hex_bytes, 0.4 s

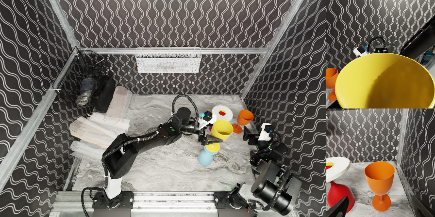R 505 729 442, 3 10 99, 100 2 -3, 95. L 251 596 341, 97 -1 -24, -24 -3 -97, 77. Camera 908, 0 78 63, 100 0 0

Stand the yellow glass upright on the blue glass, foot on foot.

8008008008008008000007A680C80A7FD7FA7F79F2
